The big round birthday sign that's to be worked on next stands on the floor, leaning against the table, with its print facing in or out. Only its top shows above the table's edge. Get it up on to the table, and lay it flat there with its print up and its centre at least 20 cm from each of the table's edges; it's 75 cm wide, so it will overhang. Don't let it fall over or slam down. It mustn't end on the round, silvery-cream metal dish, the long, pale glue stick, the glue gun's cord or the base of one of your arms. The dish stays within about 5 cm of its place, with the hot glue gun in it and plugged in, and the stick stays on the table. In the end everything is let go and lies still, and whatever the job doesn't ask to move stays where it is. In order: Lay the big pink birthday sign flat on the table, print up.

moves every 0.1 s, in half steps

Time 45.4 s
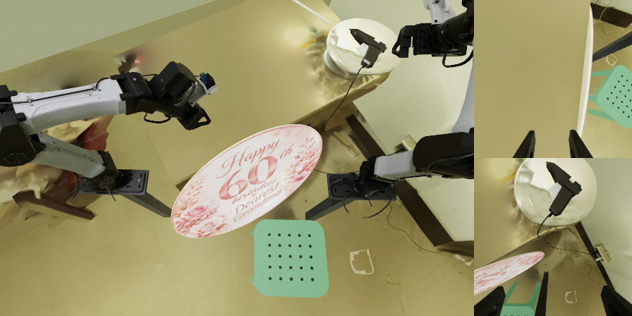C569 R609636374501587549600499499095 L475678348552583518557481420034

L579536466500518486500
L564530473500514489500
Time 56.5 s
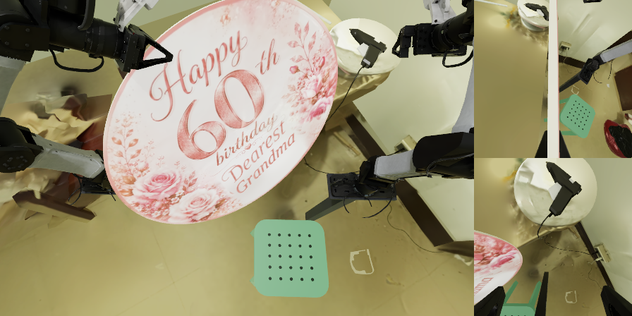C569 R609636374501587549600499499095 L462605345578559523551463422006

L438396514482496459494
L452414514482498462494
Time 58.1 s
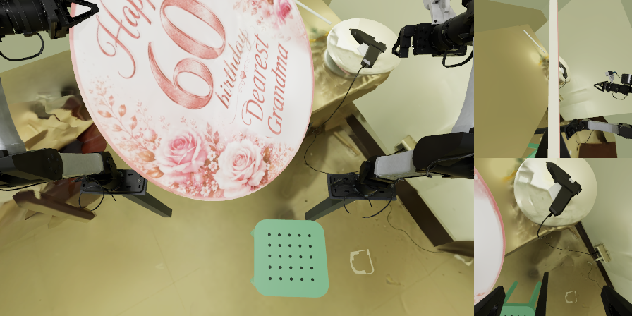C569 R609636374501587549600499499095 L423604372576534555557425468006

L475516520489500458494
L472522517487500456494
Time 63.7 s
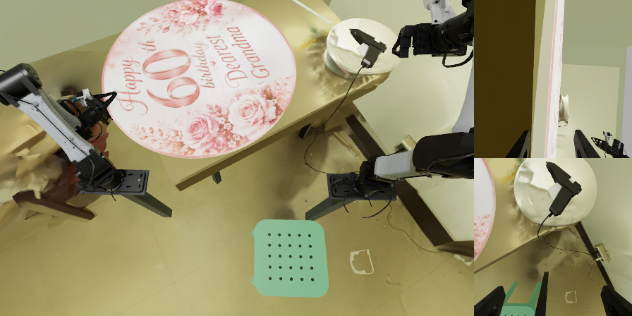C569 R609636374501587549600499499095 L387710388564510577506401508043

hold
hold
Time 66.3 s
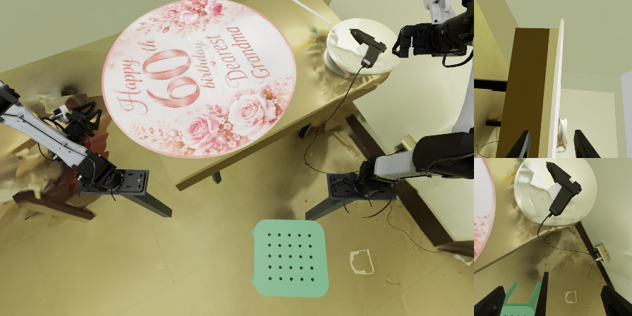C569 R609636374501587549600499499095 L369710378542510590504401510043

L489502486500496497500
L494502489
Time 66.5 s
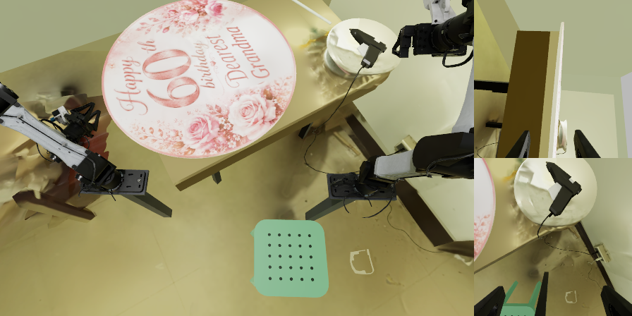C569 R609636374501587549600499499095 L368710377540510591504401510043

L499500493
L503500494
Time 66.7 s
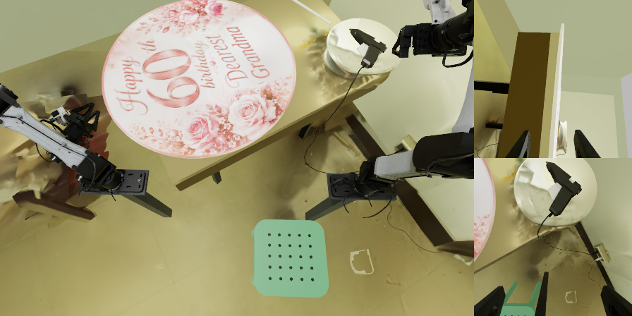C569 R609636374501587549600499499095 L368710377540510591504401510043

L503500494
L503500494
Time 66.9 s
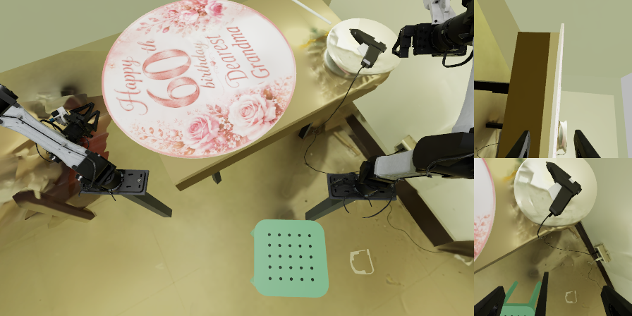C569 R609636374501587549600499499095 L368710377540510591504401510043

L501500496
hold
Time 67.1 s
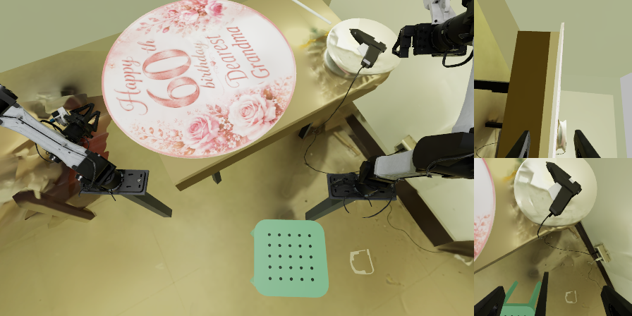C569 R609636374501587549600499499095 L368710377540510591503401510043

hold
hold
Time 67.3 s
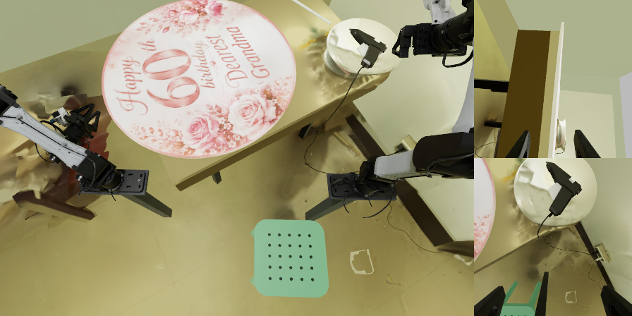C569 R609636374501587549600499499095 L368710376541510591502401510043

hold
hold
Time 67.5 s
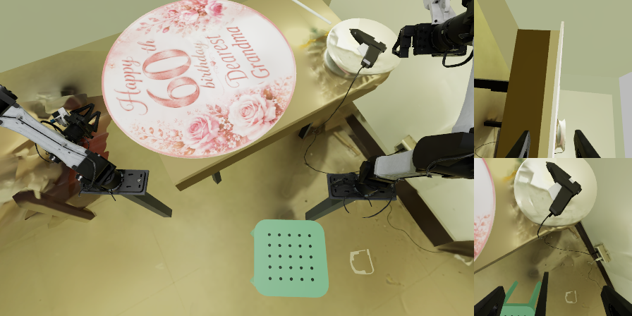C569 R609636374501587549600499499095 L369710376541510591502401510043

hold
hold
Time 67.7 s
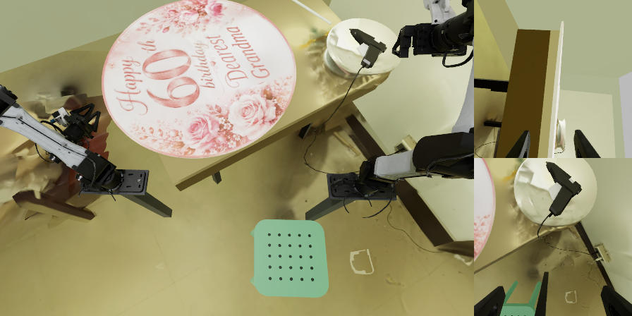C569 R609636374501587549600499499095 L369710376541510591502401510043

hold
hold
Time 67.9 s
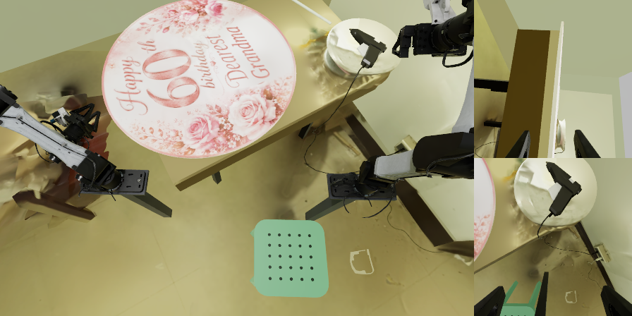C569 R609636374501587549600499499095 L368710376541510591502400510043

hold
hold
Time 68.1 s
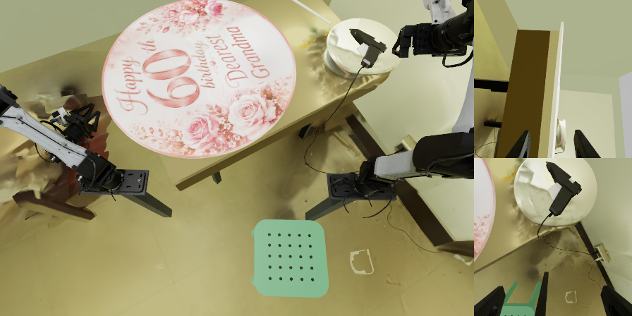C569 R609636374501587549600499499095 L368710376541510591502400510043

hold
hold
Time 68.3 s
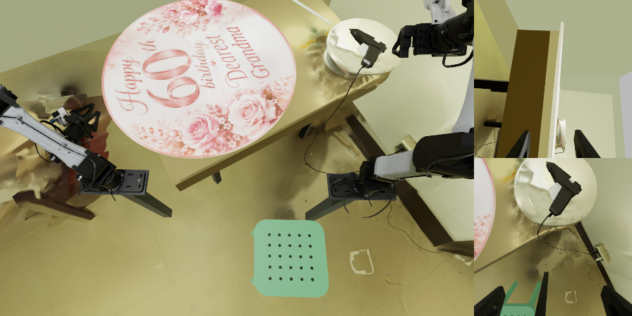C569 R609636374501587549600499499095 L368710376541510591502400510043

hold
hold
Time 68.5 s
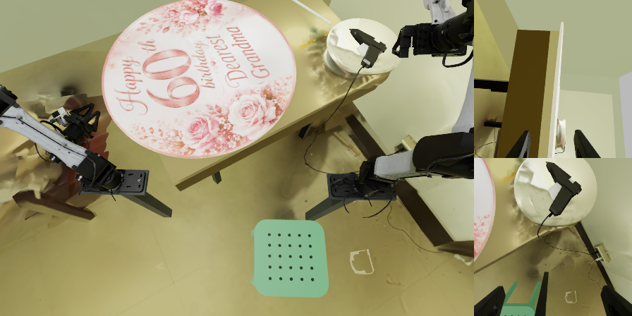C569 R609636374501587549600499499095 L368710376541510591502400510043

done
